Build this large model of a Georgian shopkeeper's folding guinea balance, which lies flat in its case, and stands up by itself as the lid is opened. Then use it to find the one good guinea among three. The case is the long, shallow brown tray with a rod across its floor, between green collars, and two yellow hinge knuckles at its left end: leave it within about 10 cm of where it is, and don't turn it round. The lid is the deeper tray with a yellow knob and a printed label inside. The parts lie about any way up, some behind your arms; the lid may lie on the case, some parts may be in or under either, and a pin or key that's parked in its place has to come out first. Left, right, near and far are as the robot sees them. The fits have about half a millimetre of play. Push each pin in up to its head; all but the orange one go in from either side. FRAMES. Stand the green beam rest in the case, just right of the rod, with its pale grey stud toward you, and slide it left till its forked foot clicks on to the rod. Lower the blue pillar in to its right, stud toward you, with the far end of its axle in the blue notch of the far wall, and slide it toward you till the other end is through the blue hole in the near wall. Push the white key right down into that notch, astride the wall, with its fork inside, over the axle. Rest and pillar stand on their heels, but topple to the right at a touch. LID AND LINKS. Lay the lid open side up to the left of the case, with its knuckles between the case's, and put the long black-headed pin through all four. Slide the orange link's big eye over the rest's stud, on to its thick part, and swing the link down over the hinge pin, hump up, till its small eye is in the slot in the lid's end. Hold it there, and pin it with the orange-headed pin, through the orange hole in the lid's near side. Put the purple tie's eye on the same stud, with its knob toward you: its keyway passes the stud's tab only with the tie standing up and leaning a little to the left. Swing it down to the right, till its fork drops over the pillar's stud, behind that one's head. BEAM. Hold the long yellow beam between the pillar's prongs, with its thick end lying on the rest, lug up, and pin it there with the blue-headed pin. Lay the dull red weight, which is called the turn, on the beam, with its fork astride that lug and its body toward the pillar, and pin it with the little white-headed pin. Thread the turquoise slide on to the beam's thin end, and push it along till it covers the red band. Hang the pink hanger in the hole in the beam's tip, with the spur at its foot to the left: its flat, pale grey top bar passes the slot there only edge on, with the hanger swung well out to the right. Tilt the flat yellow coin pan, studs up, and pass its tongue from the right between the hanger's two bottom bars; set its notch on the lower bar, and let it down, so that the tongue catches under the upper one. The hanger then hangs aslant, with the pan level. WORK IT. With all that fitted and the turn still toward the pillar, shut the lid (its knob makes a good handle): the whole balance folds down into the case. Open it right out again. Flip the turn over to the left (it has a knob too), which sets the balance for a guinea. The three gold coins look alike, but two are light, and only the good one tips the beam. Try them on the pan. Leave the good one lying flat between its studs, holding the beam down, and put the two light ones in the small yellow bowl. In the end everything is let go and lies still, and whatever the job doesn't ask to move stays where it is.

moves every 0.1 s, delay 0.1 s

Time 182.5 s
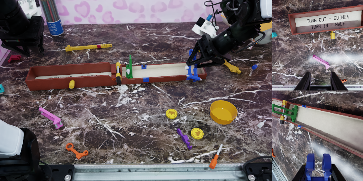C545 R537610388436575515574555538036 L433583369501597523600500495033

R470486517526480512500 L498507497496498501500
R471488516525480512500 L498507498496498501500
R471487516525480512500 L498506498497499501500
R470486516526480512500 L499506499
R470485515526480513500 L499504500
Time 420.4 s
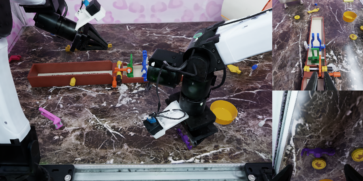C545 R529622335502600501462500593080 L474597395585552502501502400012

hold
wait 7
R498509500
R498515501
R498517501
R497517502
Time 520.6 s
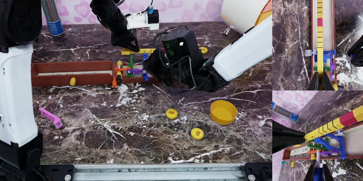C545 R504609389451545575568574500012 L498603399548587511499513401008

L500505501
L500505501
L500505501
L500506500
L500507500
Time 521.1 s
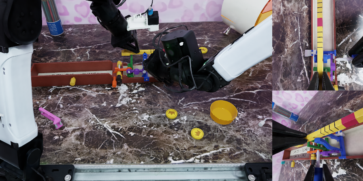C545 R504609389451545575568574500012 L497604399548587511499513401008

L500506501
L500505501
L500504501
L500504501
L500504501
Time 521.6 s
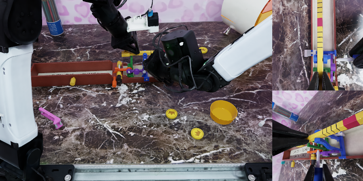C545 R504609389451545575568574500012 L498605399548587511500513401008

L500504500
L500504500
L500504500
L500503500
L500503500
L500503500
L500503500
L500503500
L500503500
L500503500500500500500
L501503499501500500500
L501503499503500500500
L501501499504500500500
L499500499503500501500
L498500499
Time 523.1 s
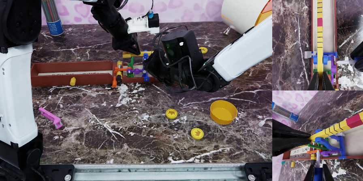C545 R504609389451545575568574500012 L498606399549586513500515401008

L498500499
L498500499
L498500499
L498500499
L498500499
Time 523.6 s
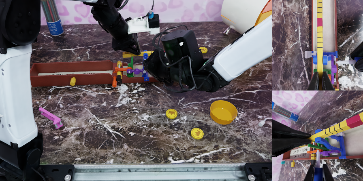C545 R504609389451545575568574500012 L498606399548586514499516401008

L498500499
hold
hold
hold
hold
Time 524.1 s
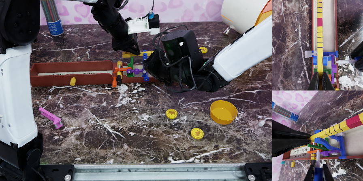C545 R504609389451545575568574500012 L498606399548586514499517401008

hold
L498500500
L496500500
L497500500
L498500499
L498500499
L498500499
L498499499
L498500499
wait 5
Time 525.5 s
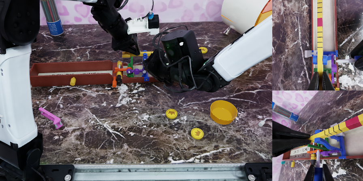C545 R504609389451545575568574500012 L498606399548587514499517401008

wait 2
R500500502502501500500
R500501503503503499500
R500501505504504499500
R501504507504506498500
R500504507505506498500
R499503507505507499500
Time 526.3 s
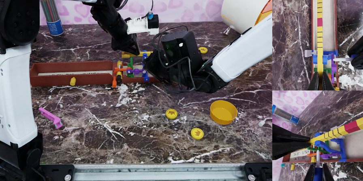C545 R504609391454543578568573500012 L498606399548587514499517401008

R500501505504505499500
R500500504503504499500
R500500503502503499500
hold
R500502501
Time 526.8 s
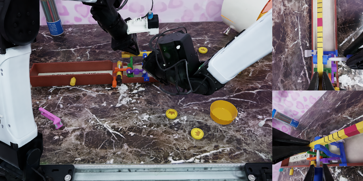C545 R504608392457540581568573500012 L498606399548587514499517401008

R500504500
R500504500
R500503500
hold
hold
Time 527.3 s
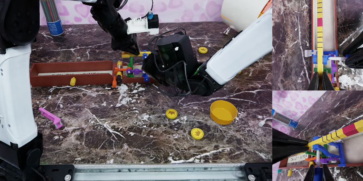C545 R504609392458540581569572499012 L498606399548587514499517401008

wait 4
R499500499
R498500498
R499501499
R500501499
hold
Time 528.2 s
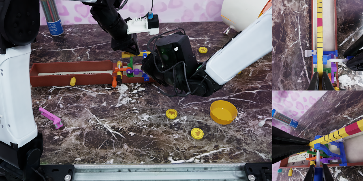C545 R504609392458540581569573500012 L498606399548587514499517401008

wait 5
R501501502
R502501504
R502501505
R501500505
R500499505
R500498506
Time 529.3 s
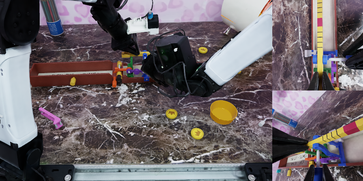C545 R504610392458541581569572499012 L498606399548587514499517401008

R500497506
R499497506
R499498506
R499497507
R499497508
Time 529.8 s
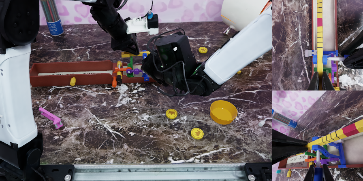C545 R504610393458541581569572499012 L497606400548587514499517401008

R500497508 L502499499
R501497509 L502499499
R501497510 L502499499
R502496510
R502496510
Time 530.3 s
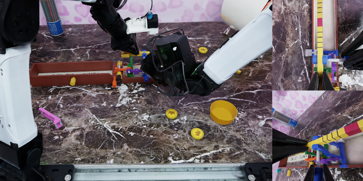C545 R503610393457541580569572500012 L497606400548587514499517401008

R503496509
R503496509
R503495509
R503495509
R503496507
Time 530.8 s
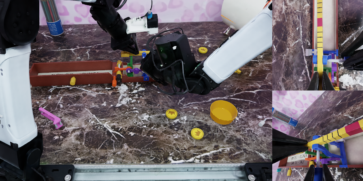C545 R503610393456542580569572500012 L497606400548586516500518402008

R503496506502503500500 L501500498
R503496505502503500500 L501500497
R503496504502503500500 L501500497
R503496504502503501500 L501500496
R503496504502503501500 L501500496
R503496504502503501500 L501500496
R503496504501503501500 L501500496
R503496504501503501500 L501500497
R503497504501503501500 L501500496
R503496504502503501500 L501500496
R503497504501503501500 L501500496
R503497503501503501500 L501500497
R502496500501504500500 L501500497
R502495497501504500500 L501500497
R502495494501505499500 L501501497
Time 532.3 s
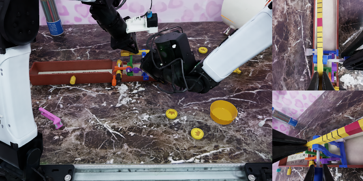C545 R503610394457542580570572500012 L497605401548586516500518402008

R501494492501505500500 L501501497
R501494493501504500500 L500501498
R502495497500503501500
R502495500
R502495501
